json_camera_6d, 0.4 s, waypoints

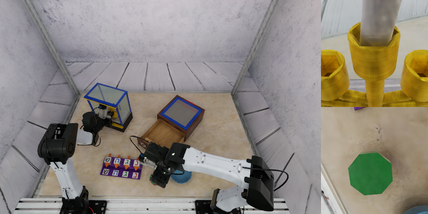R -3 296 741, -23 56 80, 40 -69 60, 77. L -297 36 1013, 35 -51 79, 93 29 -23, 13. Camera 879, 0 -65 -76
{"right": {"position": [-0.003, 0.296, 0.741], "rotation": [-0.889, -0.452, 0.066, 0.397, -0.693, 0.602], "gripper": 0.077}, "left": {"position": [-0.297, 0.036, 1.013], "rotation": [0.109, -0.812, -0.573, 0.929, 0.288, -0.231], "gripper": 0.013}}

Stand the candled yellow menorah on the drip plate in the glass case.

{"right": {"position": [-0.003, 0.296, 0.741], "rotation": [-0.889, -0.454, 0.065, 0.398, -0.692, 0.602], "gripper": 0.078}, "left": {"position": [-0.295, 0.036, 1.017], "rotation": [0.108, -0.817, -0.567, 0.930, 0.285, -0.232], "gripper": 0.000}}
